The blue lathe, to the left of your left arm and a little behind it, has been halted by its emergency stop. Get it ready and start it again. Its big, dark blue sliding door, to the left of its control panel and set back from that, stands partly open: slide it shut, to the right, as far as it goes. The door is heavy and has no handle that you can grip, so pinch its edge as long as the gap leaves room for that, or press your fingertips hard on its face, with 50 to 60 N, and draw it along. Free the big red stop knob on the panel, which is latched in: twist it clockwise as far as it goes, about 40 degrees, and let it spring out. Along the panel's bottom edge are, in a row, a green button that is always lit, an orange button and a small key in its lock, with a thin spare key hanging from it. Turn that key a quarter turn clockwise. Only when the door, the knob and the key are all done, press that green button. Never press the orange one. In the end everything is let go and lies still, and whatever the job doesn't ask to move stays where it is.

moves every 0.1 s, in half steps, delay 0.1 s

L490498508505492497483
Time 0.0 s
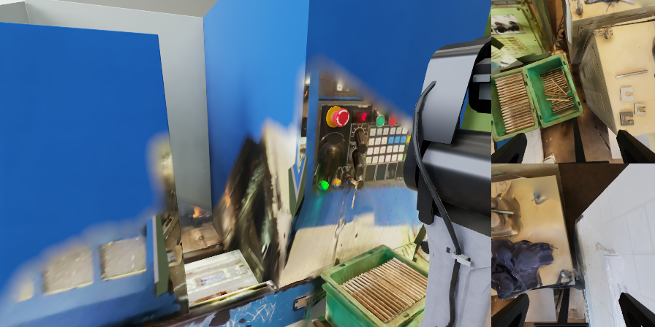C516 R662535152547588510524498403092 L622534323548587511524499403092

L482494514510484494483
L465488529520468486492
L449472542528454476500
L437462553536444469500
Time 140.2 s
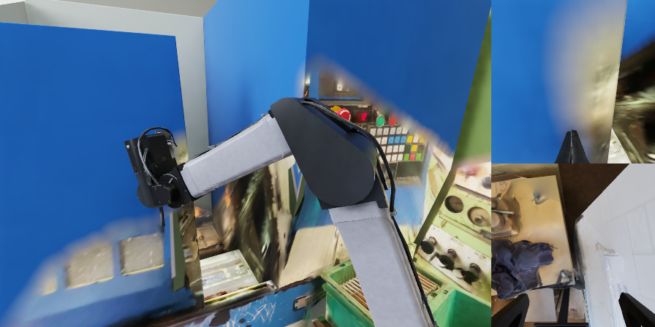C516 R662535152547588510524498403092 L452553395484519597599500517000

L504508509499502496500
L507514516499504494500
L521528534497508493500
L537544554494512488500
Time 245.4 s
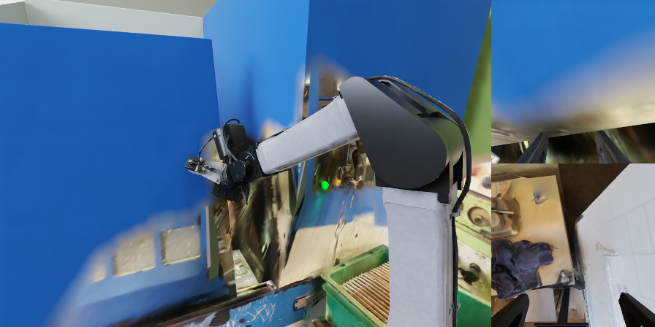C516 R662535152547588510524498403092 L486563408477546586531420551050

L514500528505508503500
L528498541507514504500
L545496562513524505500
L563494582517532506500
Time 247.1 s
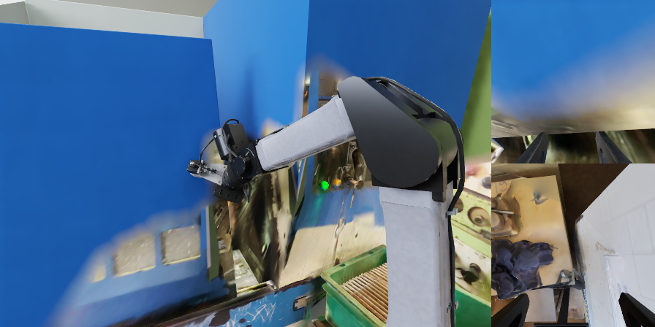C516 R662535152547588510524498403092 L487565408478551583528422556050

L500486508507506504500
L505482497507506504500
L509480486507506504500
L516472465506502510500
L523464444505500515500
L518460447504498519500
L507456463503496523500
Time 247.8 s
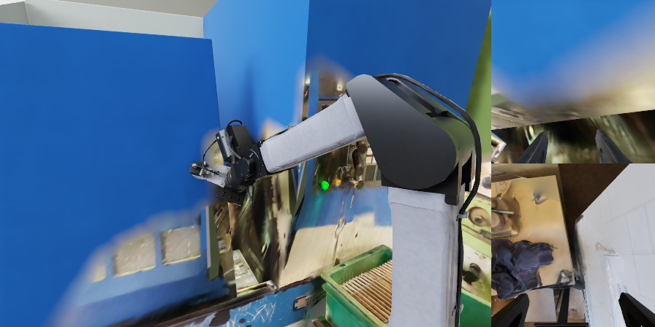C516 R662535152547588510524498403092 L490565405479551583529422555050

L492474488502496519500
L486496499499496512500
L487500511500496510500
L485502521500498508500
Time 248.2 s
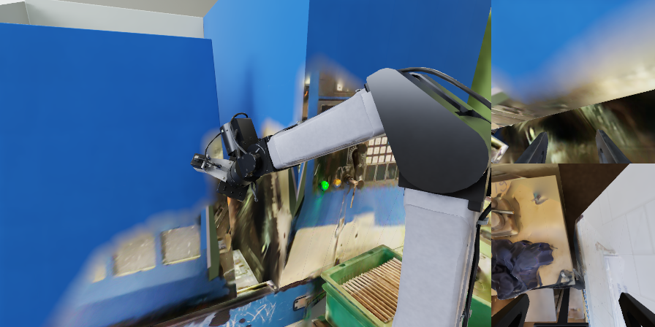C516 R662535152547588510524498403092 L490561404475549583532423555050

L484500523500500508500
L485494521502500509500
L489490512504498509500
L492488506504498509500
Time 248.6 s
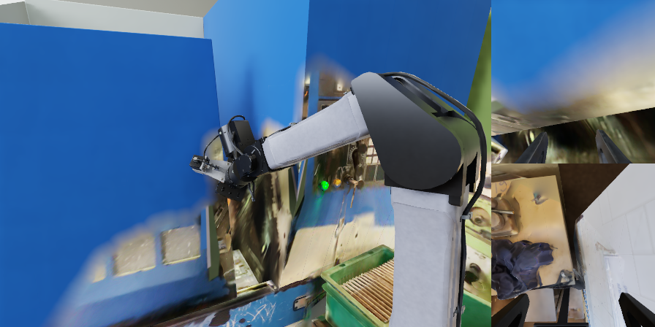C516 R662535152547588510524498403092 L488563407475550583532424556050

L493490503502500509500
L493492503503500507500
L494492501503500507500
L494492501503500507500
L496492501503500507500
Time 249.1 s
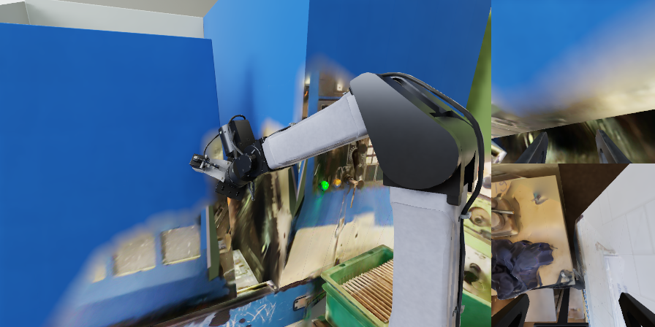C516 R662535152547588510524498403092 L488562407474549583533423555050

L496494501
L496498499
hold
hold
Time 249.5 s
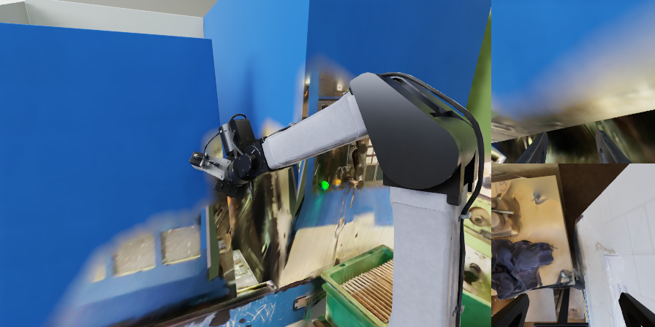C516 R662535152547588510524498403092 L487561408473547584535424554050

hold
L500504498
L500504498
L500504498
L500504498
L500504498
L500504498
L498504498497496497500
L494504499495494497500
L494504501493494494500
L495504505491494494500
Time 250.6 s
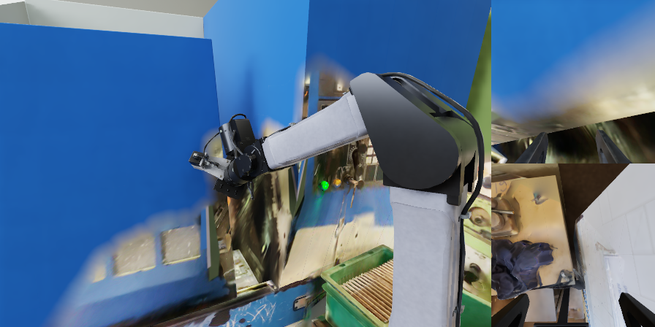C516 R662535152547588510524498403092 L487561407471547583535424555050

L496502509493496494500
L499504512495498495500
L505504515
L510502521499502496500
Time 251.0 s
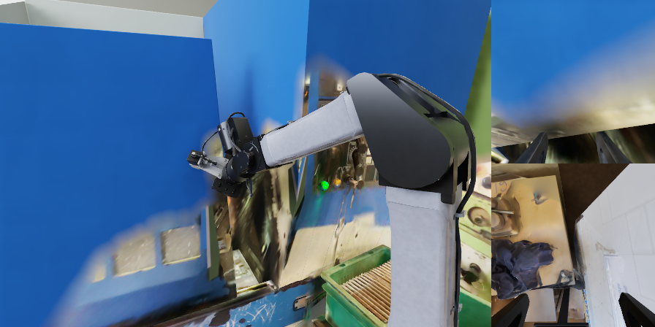C516 R662535152547588510524498403092 L485561408470549582534425557050

L520486537508510500500
L533472555516518502500
L551454581527530508500
L570438608536540512500
L590422627545550517500
L611408644555560519500
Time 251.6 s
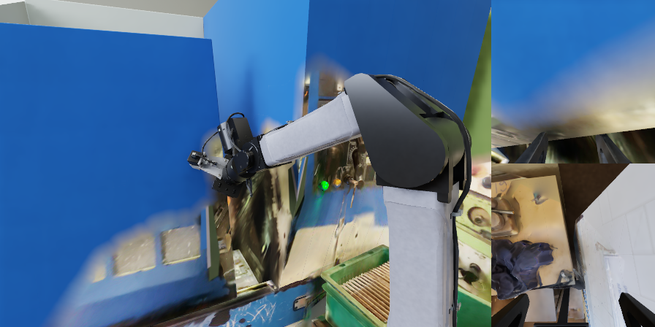C516 R662535152547588510524498403092 L485562409470550581534426558050

L624406649557564519500
L637404654558570517500
L649406657558574515500
L660406660558578513500
L673408660559582511500
L682408663559586511500
L688408664559588509500
L500500500500500500500
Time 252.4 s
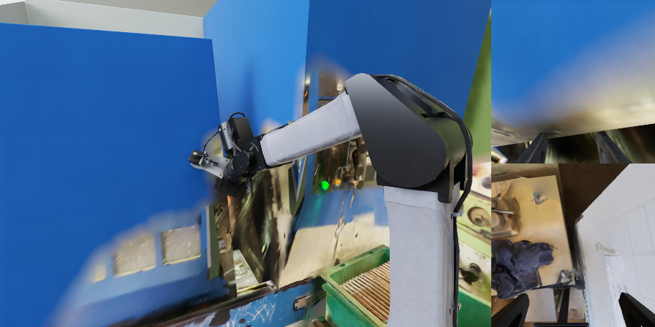C516 R662535152547588510524498403092 L487562408473549583535425556050

L500500500500500500500
L470512452491484496500
L478506460495490497500
L497496477496494499500
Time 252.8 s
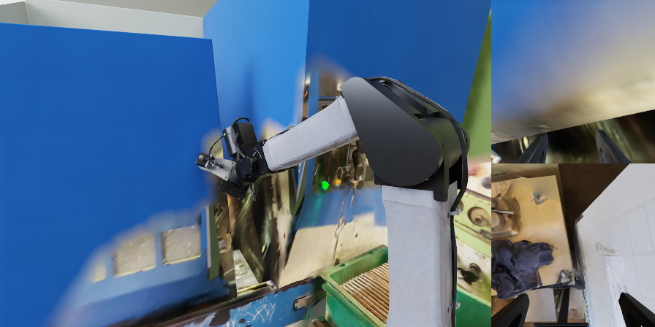C516 R662535152547588510524498403092 L491564412478548585538424553050

L497488479
L497488479
L508486467
L518482457
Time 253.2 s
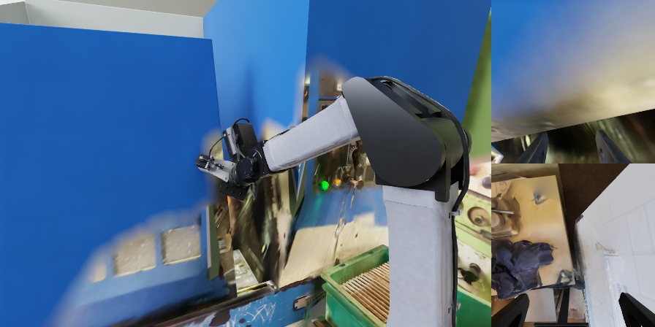C516 R662535152547588510524498403092 L491564411477548584537424554050

L523474437492486500509
L522468423482474500509
L506472440473460500515
L489482460466450496511
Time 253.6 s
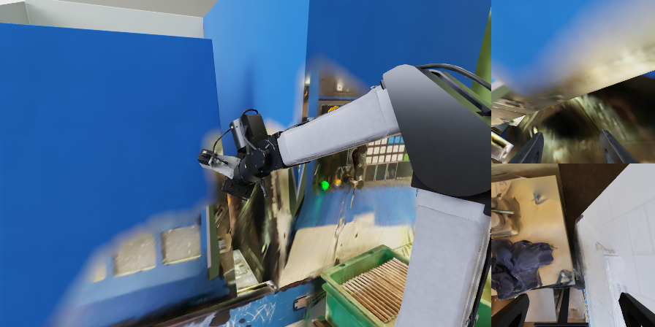C516 R662535152547588510524498403092 L492558401468551580534427560061

L489500487466454494505
L486502499471460493500
L482526508477470493500
L480540518481480492500
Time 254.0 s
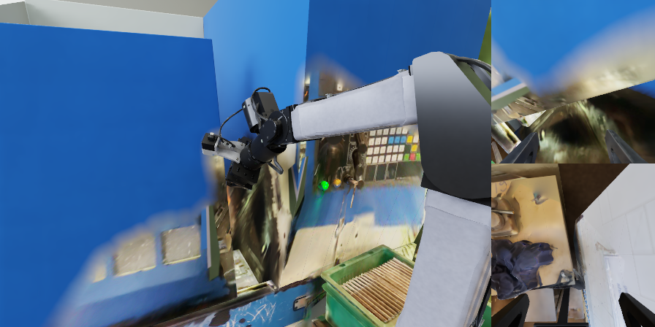C516 R662535152547588510524498403092 L491552399453558566523435573069

L481540530488490491500
L482530541493494494500
L486518544
L488514542
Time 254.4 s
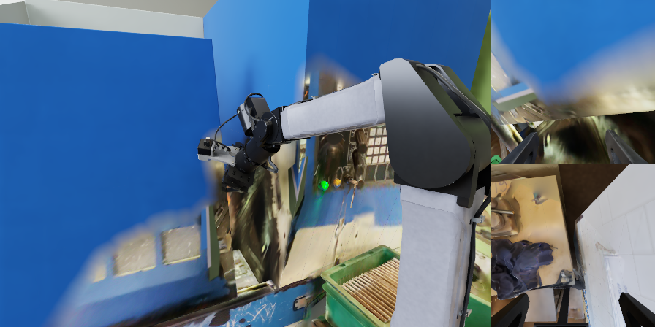C516 R662535152547588510524498403092 L487557401450563559517440578069

L496510534
L500506527
L505506522
L506506520
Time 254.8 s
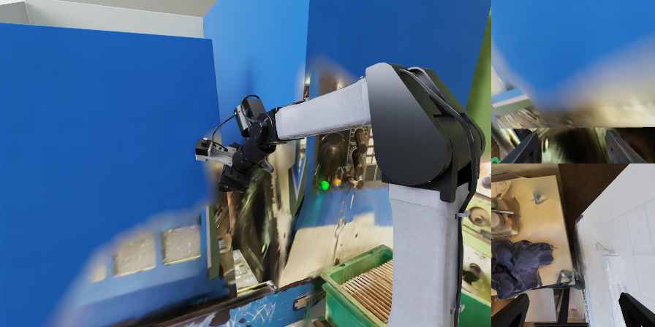C516 R662535152547588510524498403092 L485558403450563559516440578069

L506508520
L506508520
L507508516
L505508507
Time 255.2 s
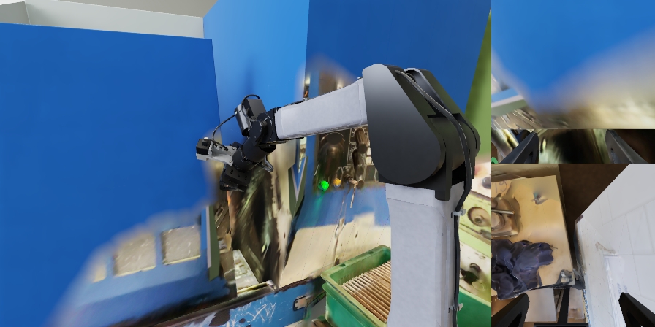C516 R662535152547588510524498403092 L486558405450563559516440578069

L502504502
hold
hold
hold
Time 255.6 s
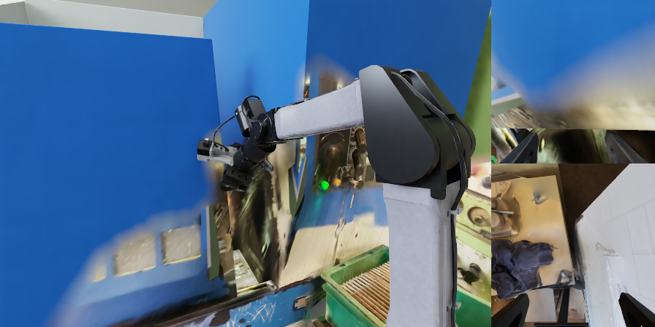C516 R662535152547588510524498403092 L486558406450564559515440578069

hold
L499500512502504498500
L498498526506508499500
L497500530504508499500
L497500530504508499500
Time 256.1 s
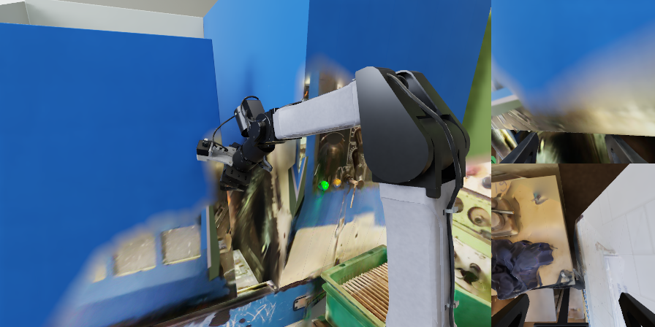C516 R662535152547588510524498403092 L485559407451564559515440578069

L498494528506508499500
L501494525506508499500
L501494521506506501500
L501496521506506501500
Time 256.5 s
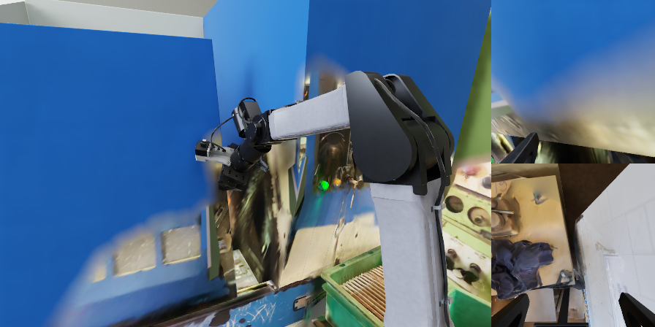C516 R662535152547588510524498403092 L484560410451564559515440578069

L504488530510508502500
L506478538516512504500
L523470563524520503500
L539466581531528501500
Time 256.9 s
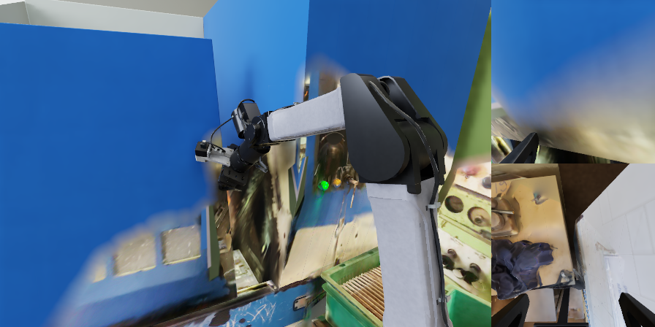C516 R662535152547588510524498403092 L484560412452564560516439578069

L561458608541540501500
L586448637551552499500
L610446648554560496500
L634446660557568493500
L655446665558574489500
L677448670557582484500
L690448673558586480500
L700448675558590478500
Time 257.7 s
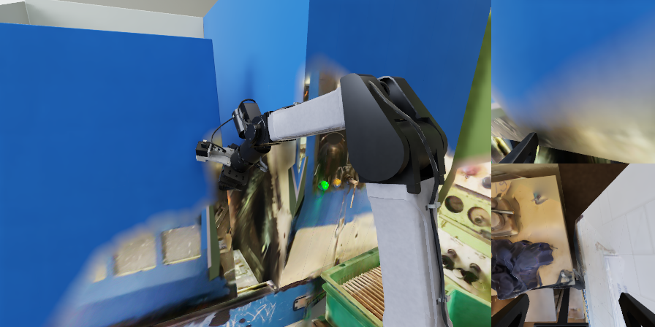C516 R662535152547588510524498403092 L484560412451564559516440578070

L700448673558590478500
L699448673561590477500
L695448670561588477500
L689448668561588477500
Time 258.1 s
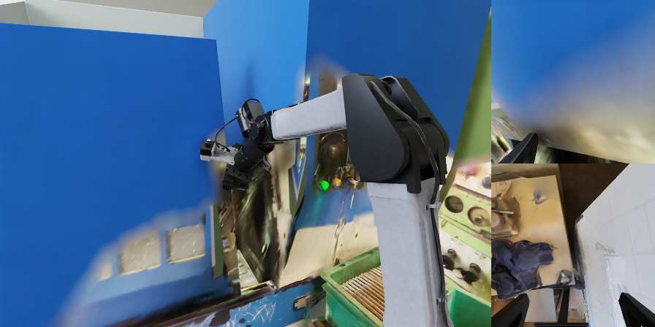C516 R662535152547588510524498403092 L487560413453565560518440578070

L612448638556560490500
L535446608550530505500
L518456582540518505500
L508468555529508507500
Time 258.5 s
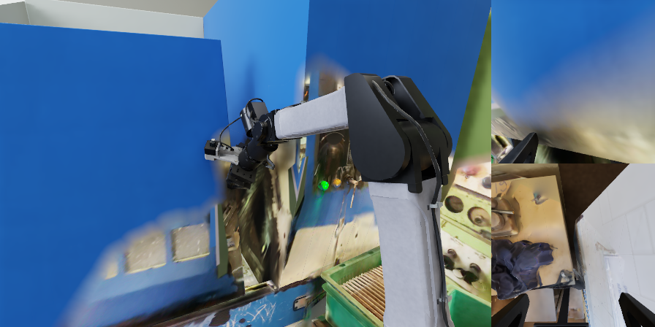C516 R662535152547588510524498403092 L490560414455565561519440578070

L506474536521502505500
L504480517513498505500
L511484507509498504500
L516488500505500503500
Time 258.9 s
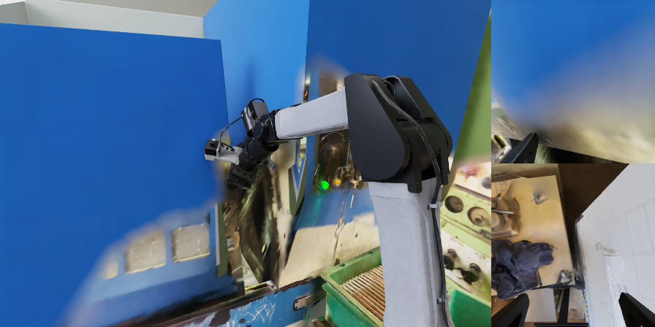C516 R662535152547588510524498403092 L490560414453565560517440578070

L523486491505502503500
L524486483506502501500
L520484482506502501500
L511472486510502502500
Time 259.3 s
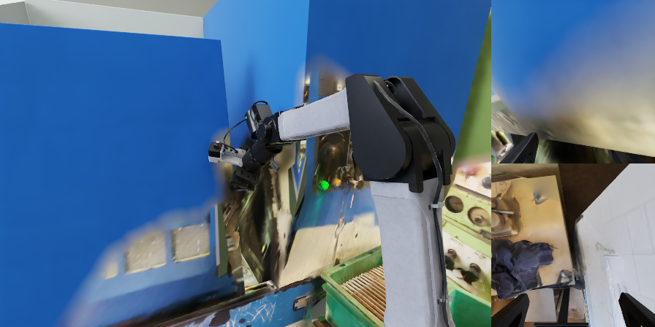C516 R662535152547588510524498403092 L492563414453566559517441579069

L507466489511500505500
L506468491509500504500
L506470491509500504500
L504470491509500504500
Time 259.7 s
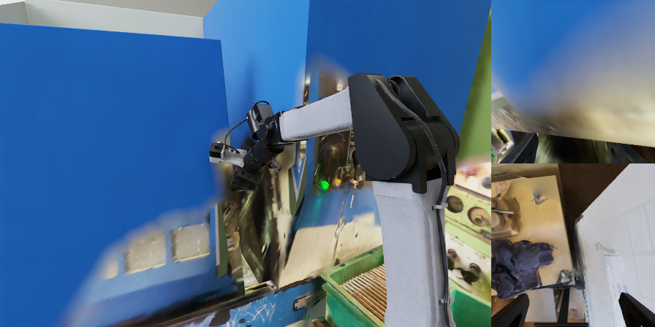C516 R662535152547588510524498403092 L493562413453566559517441579069

L504472493509500504500
L502480498508500502500
L500492502
L500504502
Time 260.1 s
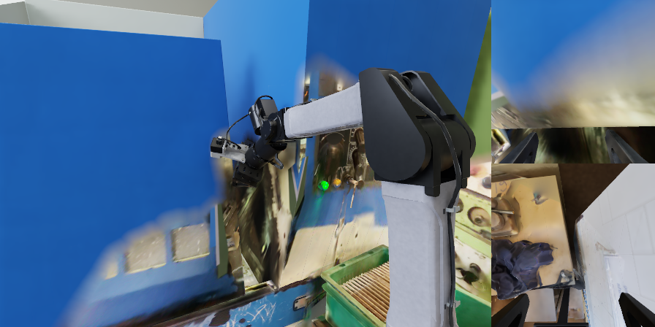C516 R662535152547588510524498403092 L493558412452562562518438576069

L500508500
L500508500
L500508500
L500506500
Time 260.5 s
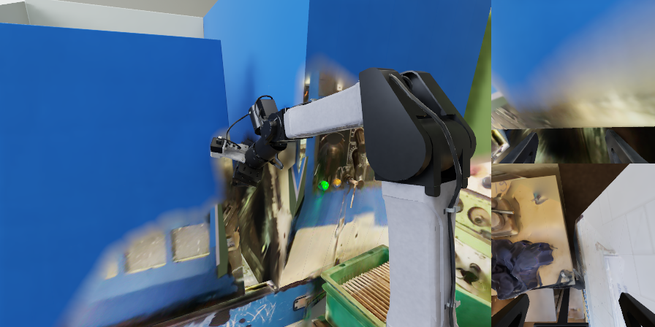C516 R662535152547588510524498403092 L493558412452562562518438576069

L500506500
L500504500
L500504500
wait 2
L494508499492504508488
L489512495486506515488
L481516492479508528494
L474520490473510537500
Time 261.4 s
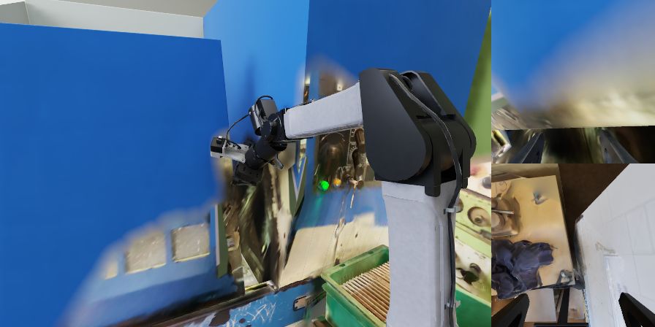C516 R662535152547588510524498403092 L493558412452562562520439577058

L472522489473510537500
L471516491475508535500
L479514495482506527500
L482512496485504519500
